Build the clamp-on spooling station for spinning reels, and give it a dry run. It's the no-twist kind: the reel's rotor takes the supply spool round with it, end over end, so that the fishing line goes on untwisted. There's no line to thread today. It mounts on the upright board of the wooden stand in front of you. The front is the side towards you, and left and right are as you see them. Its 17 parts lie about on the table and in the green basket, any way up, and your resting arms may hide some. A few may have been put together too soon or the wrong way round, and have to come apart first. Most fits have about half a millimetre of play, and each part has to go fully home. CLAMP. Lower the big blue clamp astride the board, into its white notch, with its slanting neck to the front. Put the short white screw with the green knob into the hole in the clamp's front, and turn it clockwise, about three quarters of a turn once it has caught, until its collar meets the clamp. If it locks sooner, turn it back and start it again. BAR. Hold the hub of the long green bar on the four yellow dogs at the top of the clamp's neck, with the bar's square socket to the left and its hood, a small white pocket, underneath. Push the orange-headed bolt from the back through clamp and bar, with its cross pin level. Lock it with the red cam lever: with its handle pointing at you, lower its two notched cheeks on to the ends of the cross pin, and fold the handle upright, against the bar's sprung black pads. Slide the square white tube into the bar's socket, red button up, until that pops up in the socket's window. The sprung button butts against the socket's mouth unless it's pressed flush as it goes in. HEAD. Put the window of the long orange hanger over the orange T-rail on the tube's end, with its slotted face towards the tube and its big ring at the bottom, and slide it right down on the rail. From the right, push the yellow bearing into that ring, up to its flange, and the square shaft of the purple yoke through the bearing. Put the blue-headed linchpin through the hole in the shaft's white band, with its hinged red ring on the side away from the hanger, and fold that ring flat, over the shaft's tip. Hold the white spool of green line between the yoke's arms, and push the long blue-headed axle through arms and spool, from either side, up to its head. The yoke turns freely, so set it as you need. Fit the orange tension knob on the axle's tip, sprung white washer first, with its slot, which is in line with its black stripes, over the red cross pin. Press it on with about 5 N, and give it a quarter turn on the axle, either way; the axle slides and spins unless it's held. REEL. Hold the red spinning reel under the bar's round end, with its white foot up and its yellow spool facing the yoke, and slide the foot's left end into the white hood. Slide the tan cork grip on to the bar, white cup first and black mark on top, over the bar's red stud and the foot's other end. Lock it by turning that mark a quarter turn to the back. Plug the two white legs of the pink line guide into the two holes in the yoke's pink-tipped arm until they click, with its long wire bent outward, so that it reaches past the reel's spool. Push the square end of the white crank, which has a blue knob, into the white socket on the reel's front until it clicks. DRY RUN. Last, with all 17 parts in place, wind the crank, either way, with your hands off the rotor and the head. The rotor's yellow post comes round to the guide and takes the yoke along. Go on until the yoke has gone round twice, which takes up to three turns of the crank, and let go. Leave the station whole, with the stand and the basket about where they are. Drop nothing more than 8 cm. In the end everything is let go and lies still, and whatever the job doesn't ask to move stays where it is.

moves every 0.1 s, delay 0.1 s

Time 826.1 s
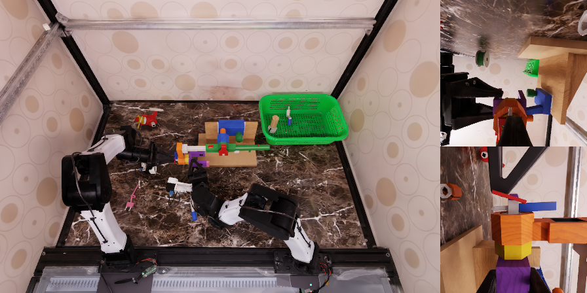C558 R471697358473505596503400506028 L450701361592538504492507599000

L510500499
L510497501
L510495500
L511494498
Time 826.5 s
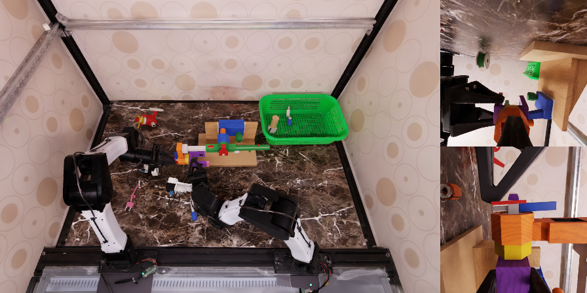C558 R471697358473505596503400506028 L452703361592538504492510599000

L511493497503503500500
L510491497503503500500
L510490497504503500500
L510490497504503499500
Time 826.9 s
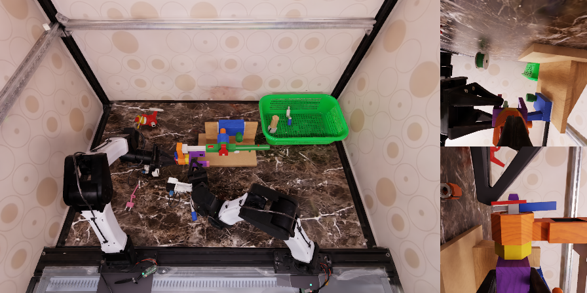C558 R471697358473505596503400506028 L452704361592539504491511599000

L500500500500500500500
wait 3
L496500500
L492500500500500501500
L490500501
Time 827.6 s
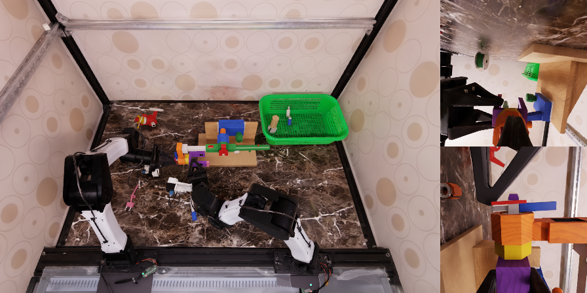C558 R471697358473505596503400506028 L452704361592539504491511599000

L489500501500500502500
L487501503
L487502503
L490502501
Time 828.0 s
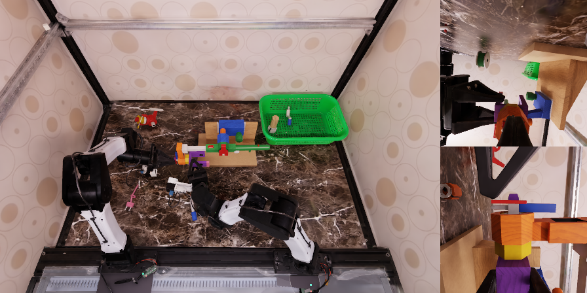C558 R471697358473505596503400506028 L450703360592538504491511599000

L492501500500501500500
L494501499
L494502501
L495502501
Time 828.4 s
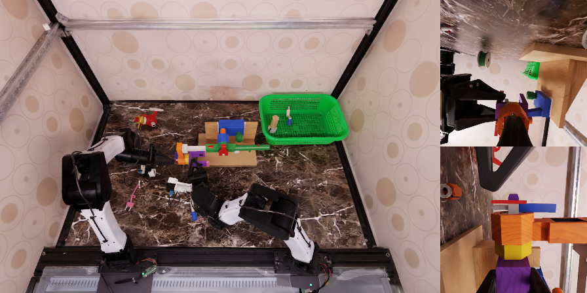C558 R471697358473505596503400506028 L449703360592538504491511599000

L496502502
L496501503
L496501503
L498501501
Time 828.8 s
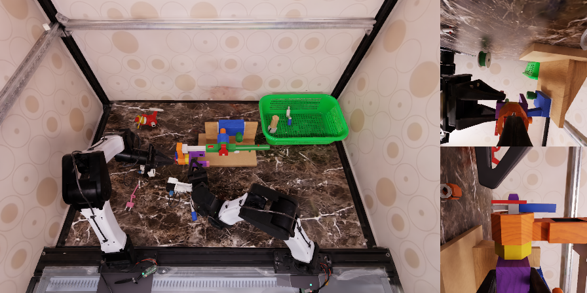C558 R471697358473505596503400506028 L448703360592538504492511599000

hold
hold
hold
R500500499500500500534
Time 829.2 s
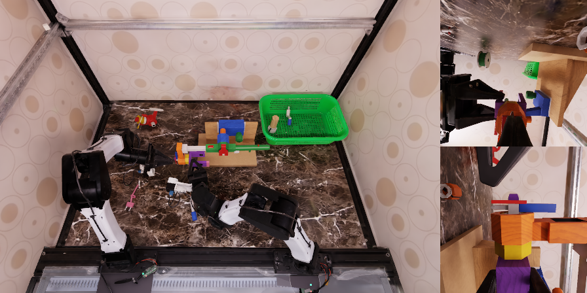C558 R471697358473505596503400506028 L448703361592538504492511599000

R500500499500500500534
R502499499500501500520
R504499499500502500500
R505498492
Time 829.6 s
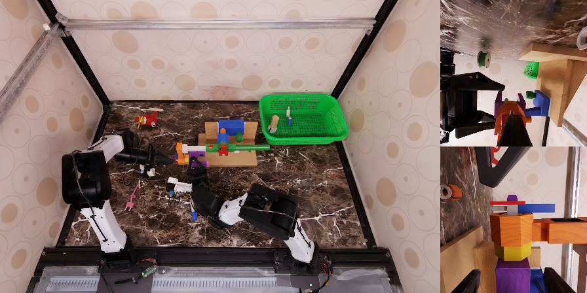C558 R470697357473505596504400506061 L448703361592538504492511599000

R504497487
R505496484500501500500
R504493485
R505492488
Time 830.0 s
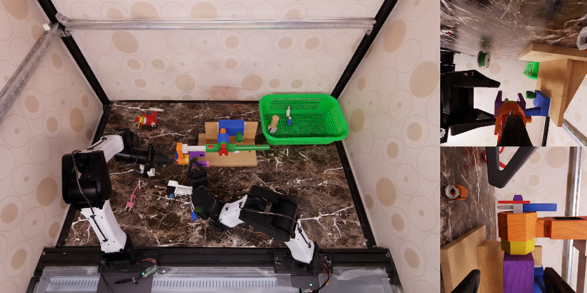C558 R471698354472506596503400507061 L448703361592538504492511599000

R507494490501502500500
R507496490
R507497489
R506496490501501499500
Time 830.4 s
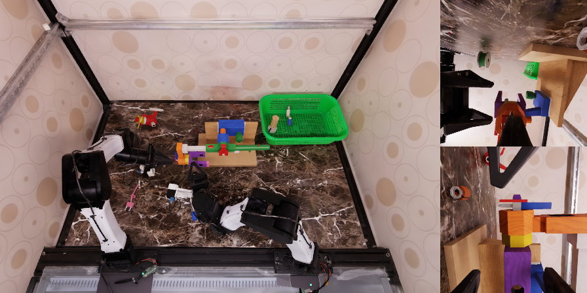C558 R471698352472506596503400507061 L448703360592538504492511599000

R506495493
R505494496
R504493497
R504494497
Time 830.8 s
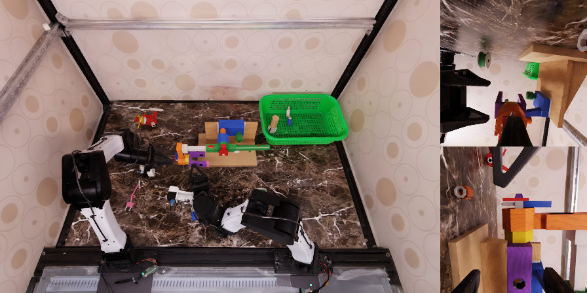C558 R472698350471506596503400507061 L448703360592538504492511599000

R504494497
R504494497
R503495498
R502497499
hold
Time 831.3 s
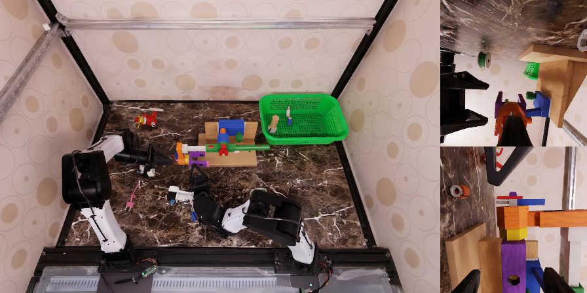C558 R472696350472505596504400506061 L448703360592538504492511599000

hold
hold
hold
hold
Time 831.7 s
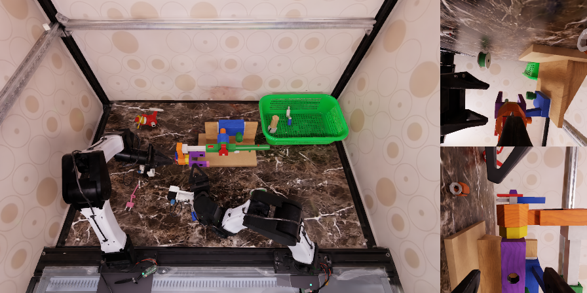C558 R473696350473505596503400506061 L448703360592538504492511599000

R509504496496502502500 L501493494503502501500
R518508493491505504500 L502487487505505501500
R525512491488507506500 L502481483507506502500
R527516491485508508500 L502476482508507502500
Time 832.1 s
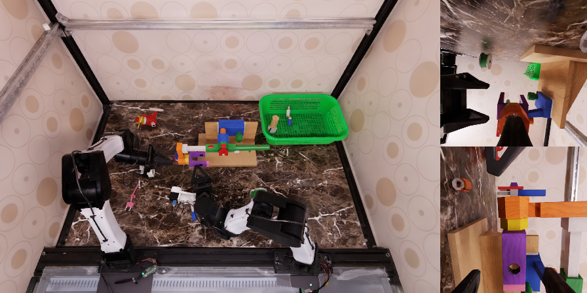C558 R476696348474508596505401509061 L448703359592539503493509599000

R534515488484509509500 L503474480509507502500
R540514484483510510500 L504475479509508501500
R532510487487508508500 L504480483507506501500
R533508487487509510500 L504480482508507501500
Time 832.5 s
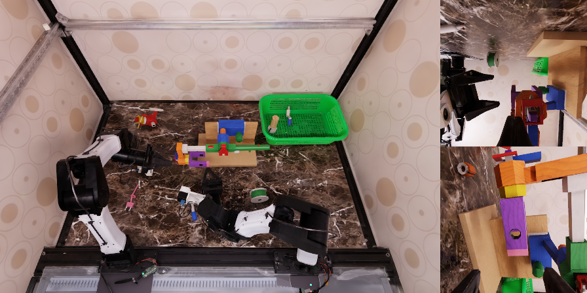C558 R487695343480518596519404522061 L448696354592540500500500600000

R536511485486509510500 L504479481510508501500
R532512487487508506500 L504481483508507501500
R534507486487509509528 L504479483512509500500
R537506484486510510528 L505478484515510500500
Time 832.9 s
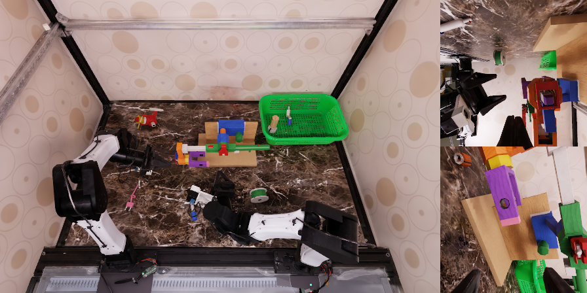C558 R494693340483525595531409530068 L449692351591541498505493600000

R532508486488508507515 L504480487514509500500
R534503485487509509500 L505480490518510500500
R536503484485510511500 L505481494522511500500
R529504486488508508500 L504484497519509500500
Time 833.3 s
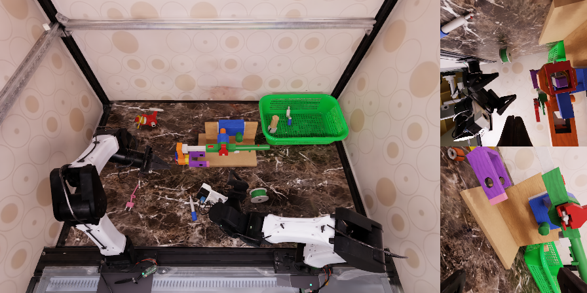C558 R503690335486533593545418536089 L450689348591541496513480597000

R523500488489506509500 L504488502520509500500
R517500490490505508500 L504492507521509500500
R516496490490505510500 L506495509523510500500
R515490490490505512500 L506498512523510500500
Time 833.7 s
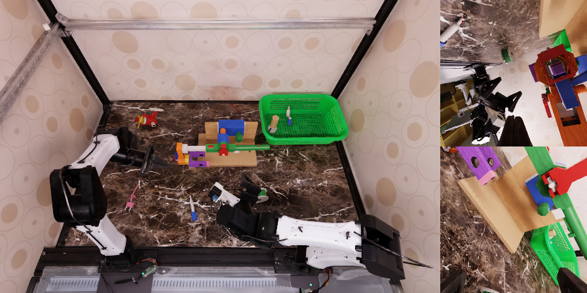C558 R511688332488539591556427539089 L451688348591542495521465591000

R515490490490506512500 L506500512521510500500
R515493490490506511500 L505501513520509500500
R516497491490506511500 L504502512518508499500
R517498491490506511500 L504501512517508499500
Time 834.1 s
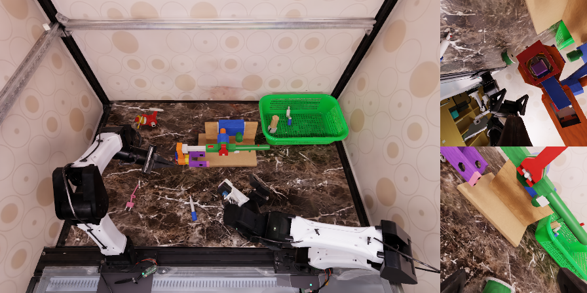C558 R515684329486543589567438540089 L453688350591542494528450582000

R517499492490507511500 L504501511516507499500
R516501494490508511500 L505500511516507499500
R515503495489509511500 L505500510514506499500
R515504495489509511500 L505500510513506499500
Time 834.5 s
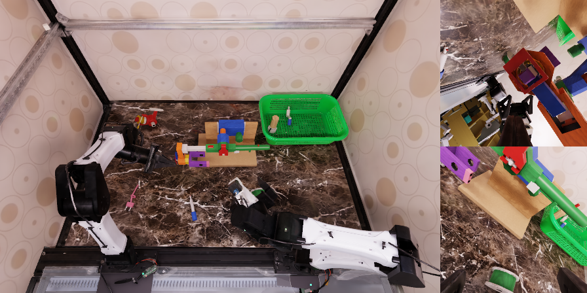C558 R520683327485548587577450541089 L454690351590542494533441574000

R518514494487511512500 L503499510511505499500
R521525492485514514500 L501498509510504498500
R520535491483515514500 L500497508508502498500
R519544491481516513500 L500497506506502498500
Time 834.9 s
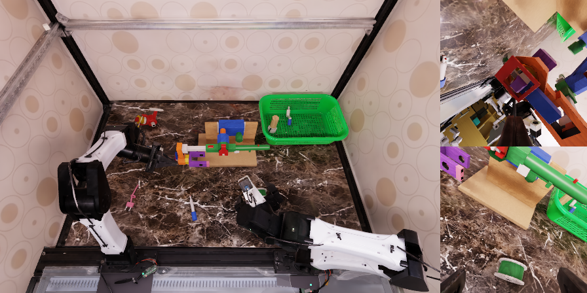C558 R524685325485554583587466537089 L455691352590542493535436568000

R516546492480516514500 L500496506504501498500
R513544493481516516500 L501496505504501498500
R513540494483515514500 L501495505503501498500
R512534495486513512500 L501495504503500499500
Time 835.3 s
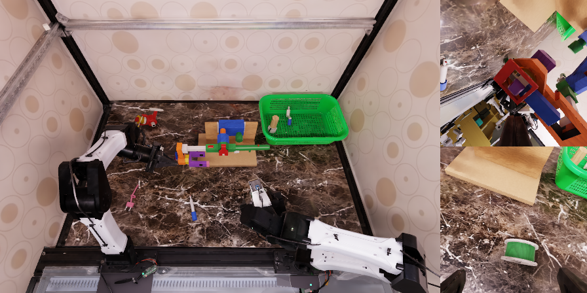C558 R529698323489565575595484528089 L455691353590542493536434566000

R510527496488511509500 L501496503
R508520497491508507500 L501498501
R507517497492507505500 L501498501
R507516497493506503500
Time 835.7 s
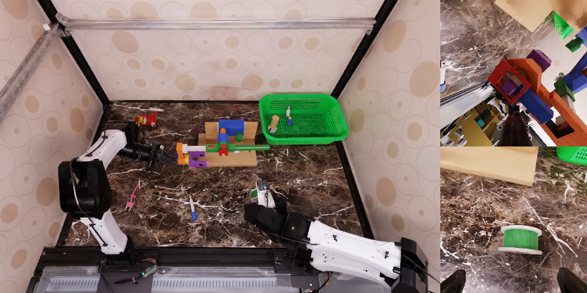C558 R533705322490571570598495519089 L455690354591542493536433565000

R508515497494506502500
R508515498494505501500
R508514498495505501500
R508513498495505501500
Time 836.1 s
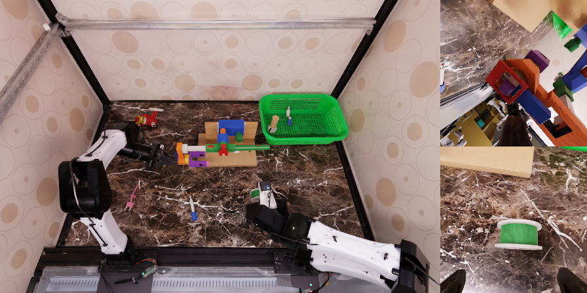C558 R534708322490573568599499516089 L455690354591542494535432565000

R508513498495505501500
R507510498495504500500
R505508498496503500500
R504506498497503499500
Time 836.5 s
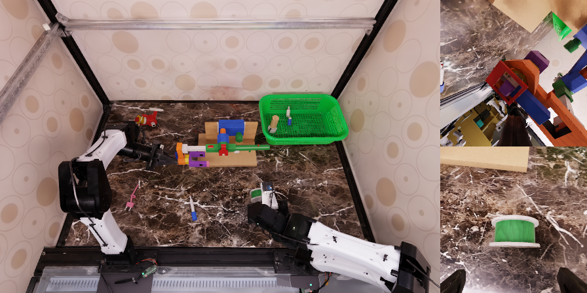C558 R535710322490574567599501513089 L455690354591542494535433565000

R504506498497503499500
R504506499497502498500
R505506499497502498500
R504506499497502498500
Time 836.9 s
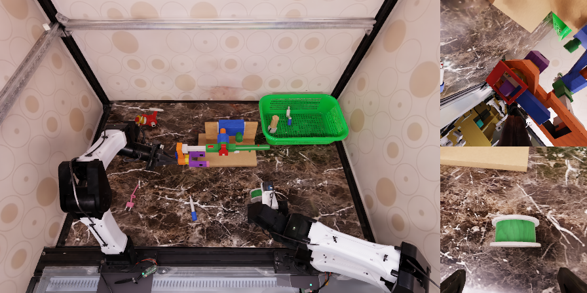C558 R535710322490574566599502512089 L455690354591542494535433565000

R504505498498501498500
R503503498
R503502499
R502502499
